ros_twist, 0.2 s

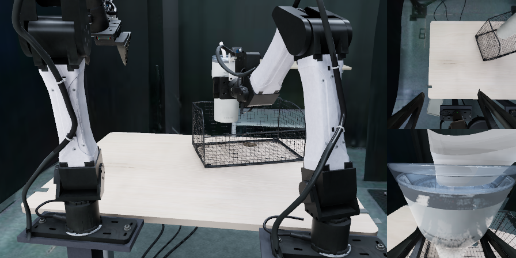R 506 -31 227, 96 28 -8, 28 -96 0, 81. L 272 270 325, 48 0 -88, 1 -100 0, 92. Camera -546 -61 400, 95 13 -29, 13 -99 0

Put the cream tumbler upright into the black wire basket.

right_twist: {linear: {x: 0.025, y: -0.007, z: -0.131}, angular: {x: 0.02, y: 0.01, z: -0.02}}
right_gripper: {position: 0.040}
left_twist: {linear: {x: 0.000, y: 0.000, z: 0.000}, angular: {x: 0.00, y: 0.00, z: 0.00}}
left_gripper: {position: 0.092}
